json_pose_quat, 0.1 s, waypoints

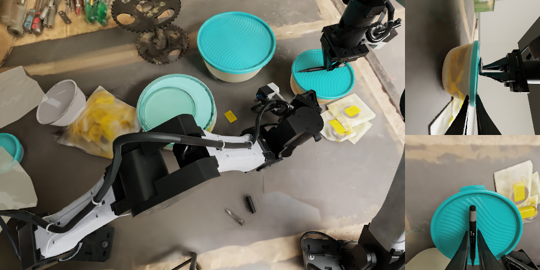R 460 -310 88, 0 -13 -99, -98 -22 3, 12. L 372 -254 70, 83 -53 -16, 12 -11 99, 10. Camera 56 -3 551, 38 4 -93, 5 -100 -2
{"right": {"position": [0.460, -0.310, 0.088], "rotation": [0.051, 0.780, -0.622, 0.043], "gripper": 0.012}, "left": {"position": [0.372, -0.254, 0.070], "rotation": [0.564, 0.672, 0.358, 0.319], "gripper": 0.010}}

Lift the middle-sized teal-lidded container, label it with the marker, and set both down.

{"right": {"position": [0.459, -0.310, 0.087], "rotation": [0.051, 0.781, -0.621, 0.045], "gripper": 0.000}, "left": {"position": [0.375, -0.251, 0.068], "rotation": [0.560, 0.674, 0.355, 0.326], "gripper": 0.043}}
